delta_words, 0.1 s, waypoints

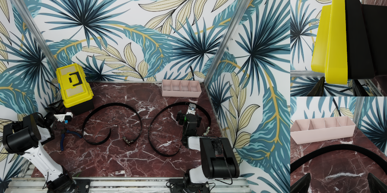R 288 792 490, 27 37 89, 96 -3 -27, 93. L -490 753 527, 34 1 94, 0 100 -1, 45. Camera 894, 2 79 62, 100 -2 0

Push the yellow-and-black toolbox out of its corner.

R right 0 L right 63 up 2 away 12 cw 13 tipright 1 close 1
